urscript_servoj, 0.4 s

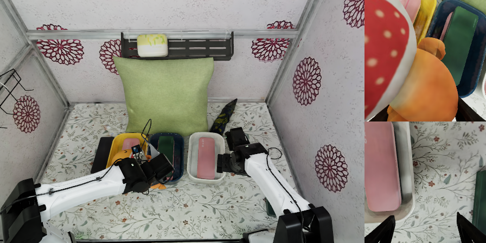R joints 10 76 55 -53 6 19, 276 -275 125, 31 -7 -95, -16 -99 2, 86. L joints -57 93 71 -50 -27 -75, 247 50 133, 51 3 -86, 30 -94 15, 68. Camera -108 -69 878, 64 -1 -77, -2 -100 0
servoj([0.1746, 1.3193, 0.9672, -0.9309, 0.1114, 0.3238]) # right
rq_move(2) # right
servoj([-1.0026, 1.6155, 1.2349, -0.8804, -0.4663, -1.3097]) # left
rq_move(53) # left

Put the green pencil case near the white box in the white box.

servoj([-0.1192, 1.2158, 0.8310, -0.8658, -0.0172, 0.0119]) # right
rq_move(1) # right
servoj([-1.2115, 1.6456, 1.2508, -0.9278, -0.5120, -1.4750]) # left
rq_move(172) # left
